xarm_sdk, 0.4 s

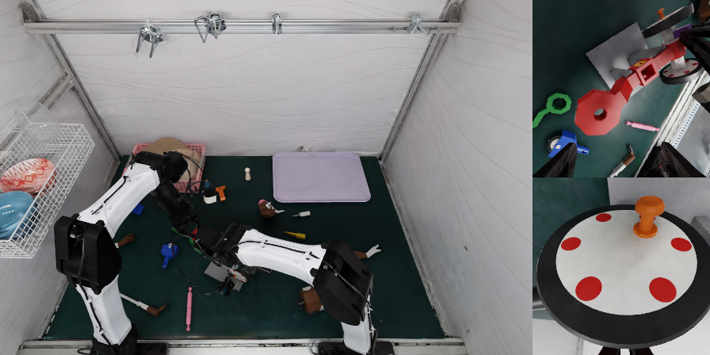R 248 -15 120, 47 -16 -87, 47 88 9, 10. L 302 149 171, -21 -37 -91, -79 -48 38, 74. Camera -125 -61 900, 65 -1 -76, -1 -100 0
right.set_servo_cartesian([247.9, -15.1, 120.0, 174.1, 29.3, 148.8])
right.set_gripper_position(92)
left.set_servo_cartesian([302.4, 149.4, 170.7, 157.2, -10.7, -54.1])
left.set_gripper_position(694)

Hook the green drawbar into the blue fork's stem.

right.set_servo_cartesian([248.6, -13.7, 120.0, 177.0, 29.4, 150.2])
right.set_gripper_position(0)
left.set_servo_cartesian([322.7, 212.5, 159.5, 171.0, -2.8, -27.4])
left.set_gripper_position(697)
